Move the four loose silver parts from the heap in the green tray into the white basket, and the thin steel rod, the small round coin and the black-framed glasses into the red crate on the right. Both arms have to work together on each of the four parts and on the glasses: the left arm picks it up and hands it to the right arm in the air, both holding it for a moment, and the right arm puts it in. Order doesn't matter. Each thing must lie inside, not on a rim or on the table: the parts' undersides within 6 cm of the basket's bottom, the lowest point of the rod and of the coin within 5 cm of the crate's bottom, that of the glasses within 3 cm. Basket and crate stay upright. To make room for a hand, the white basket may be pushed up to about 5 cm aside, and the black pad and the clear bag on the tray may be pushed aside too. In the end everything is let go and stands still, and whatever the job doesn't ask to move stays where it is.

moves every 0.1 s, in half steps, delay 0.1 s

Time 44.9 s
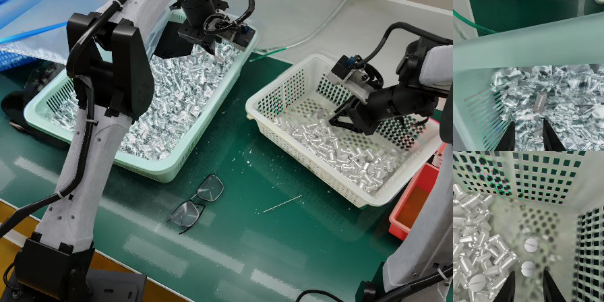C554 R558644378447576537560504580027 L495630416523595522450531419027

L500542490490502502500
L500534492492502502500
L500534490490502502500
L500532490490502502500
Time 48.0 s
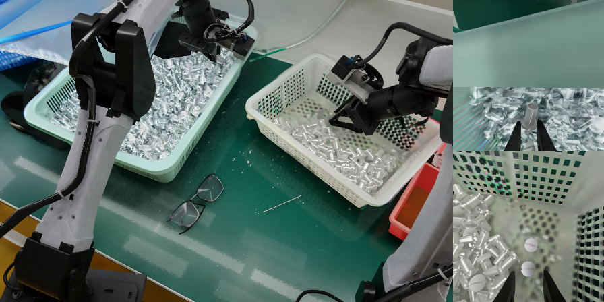C554 R558644378447576537560504580027 L495635414522596518449527418015

L500504502500498500495
R502484500 L497484497500500498506
R504468499 L491466490499500496500
R506436499 L488434474496500482500
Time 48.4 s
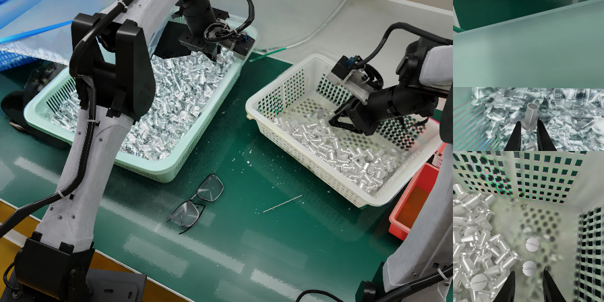C554 R558645377446576535560506579027 L495635414522596518449527419015

R510402508510500498500 L487402460493500469500
R500378508520496499500 L487370444490502457500
R486366501527494502500 L483338444494502450500
R484398502523492503500 L486346466505500460500
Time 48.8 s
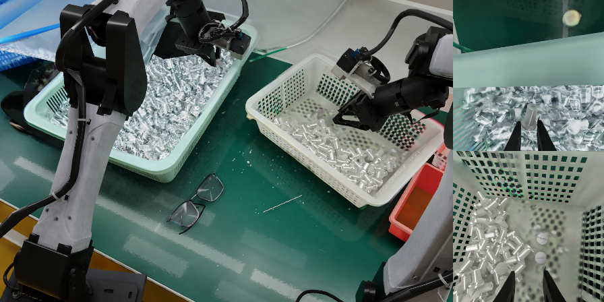C554 R558636373444577532561511579027 L495632408532594508451524416015

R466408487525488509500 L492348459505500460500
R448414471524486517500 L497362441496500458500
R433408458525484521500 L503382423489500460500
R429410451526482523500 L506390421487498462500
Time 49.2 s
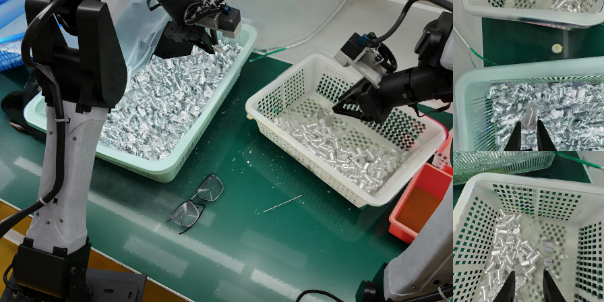C554 R554625370439571537558508581027 L495619402549587503456528415015

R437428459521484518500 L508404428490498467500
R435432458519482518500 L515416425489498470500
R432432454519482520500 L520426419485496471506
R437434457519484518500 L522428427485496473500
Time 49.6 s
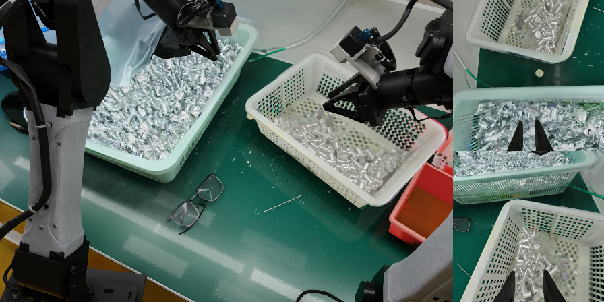C554 R546617364431561538553507585027 L497616390560580493459523412010

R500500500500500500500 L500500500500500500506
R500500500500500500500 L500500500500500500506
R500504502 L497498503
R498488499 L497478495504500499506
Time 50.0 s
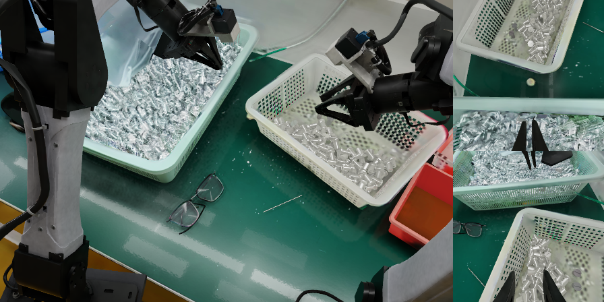C554 R542615361427558536550509586027 L498618387562577487460517410004

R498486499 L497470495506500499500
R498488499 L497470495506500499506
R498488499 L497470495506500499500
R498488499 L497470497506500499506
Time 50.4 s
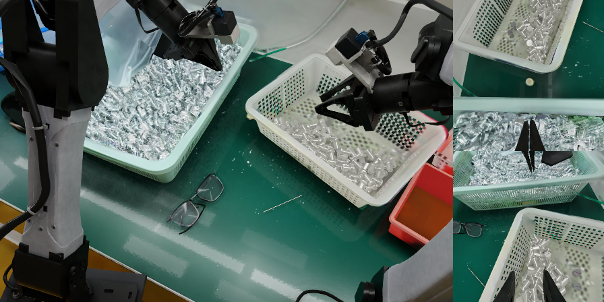C554 R542615361427558536550509586027 L498619387562577487460517410000

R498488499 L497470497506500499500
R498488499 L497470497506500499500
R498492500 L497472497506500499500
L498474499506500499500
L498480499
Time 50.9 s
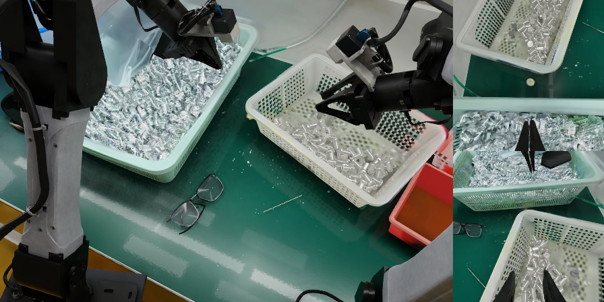C554 R542614361427558538550507586027 L498617386562577488460518410000

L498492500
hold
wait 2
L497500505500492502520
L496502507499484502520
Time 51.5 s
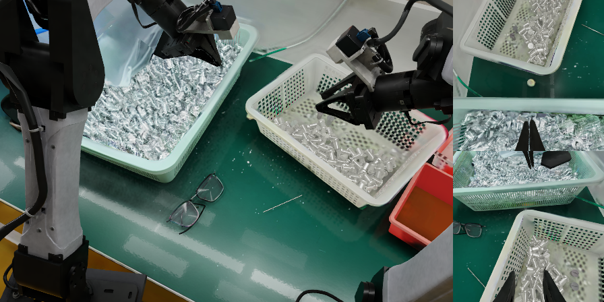C554 R542614361428558538550507586027 L498616386563577489460519410005

L493504506493472506511
L490510502487462507500
L488516503484456510500
L488518501480454511500
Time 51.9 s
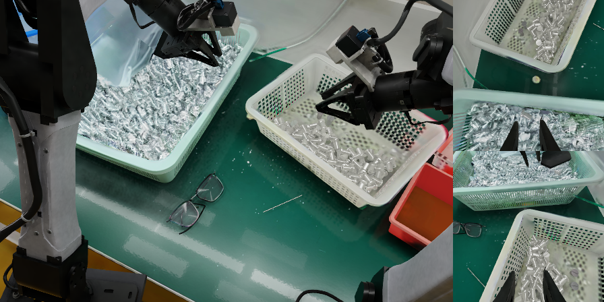C554 R542614361428558538550506586027 L497615388562578497470520407020

L490520500480452511500
L490520502480452511500
L492520500480452511500
L490520502482452510500
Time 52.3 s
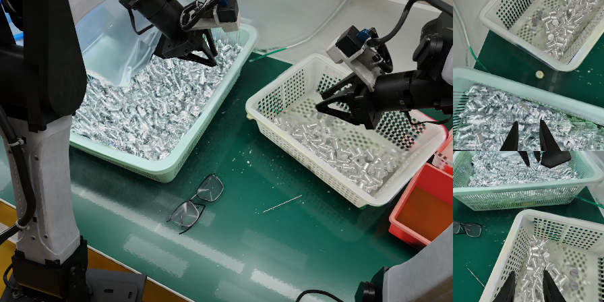C554 R542614361428558538550506586027 L495616389558581506490514402020

L490522502482452512500
L490520502482450512500
L488522503482450512500
L486522503484450510500
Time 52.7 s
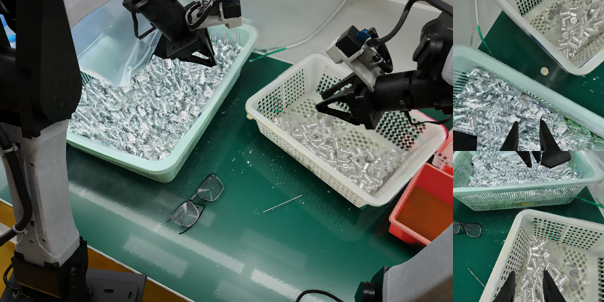C554 R542614361428558538550506586027 L494617390552584513511508401020

L487522505484450510500
L487520505486450511500
L489524505486452511500
L490528502488452511500
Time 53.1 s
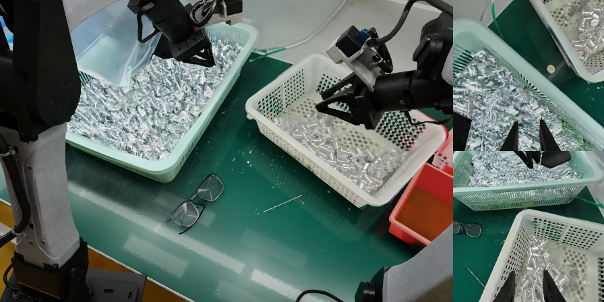C554 R542614361428558538550506586027 L493618391544588518532504405020

L492532502490458509500
L496534499490466509500
L498532499491472506500
L498530500493476506500
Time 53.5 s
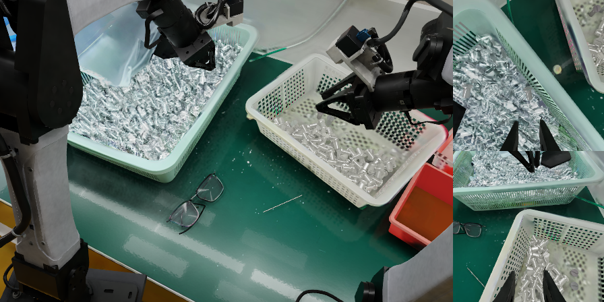C554 R542614361428558538550506586027 L493621392537590522548502412020

L498534499493478506500
L500536498493480506500
L500538498493480506500
L500534498495484505500
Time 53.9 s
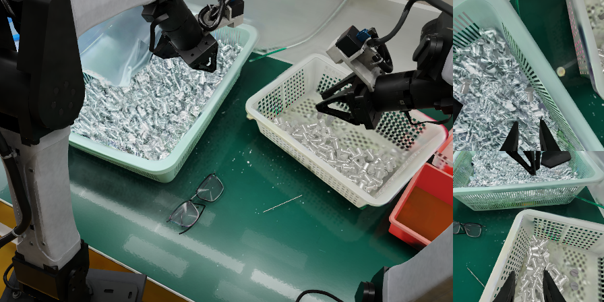C554 R542614361428558538550506586027 L493622392534591524555501416020

L497532497495488503500
L497528497495492503500
L497524497495494503500
L498524499497496503500
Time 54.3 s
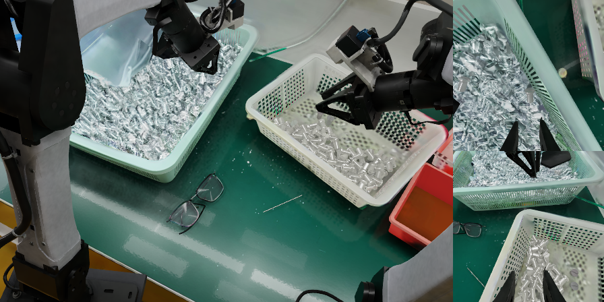C554 R542614361428558538550506586027 L493624392533591524558501419020

L498524499497496503500
L497522497497496503500
L500516498
L500512500
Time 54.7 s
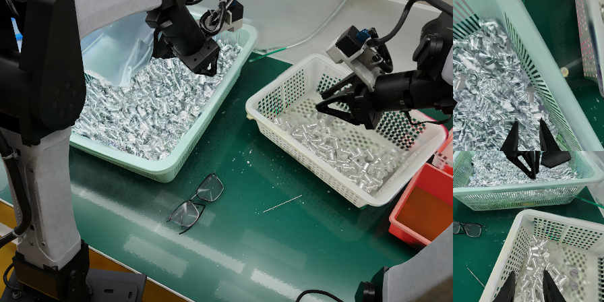C554 R542614361428558538550506586027 L493625392532592524559501420020

L500510500
L500510500
L500510498
L500508500
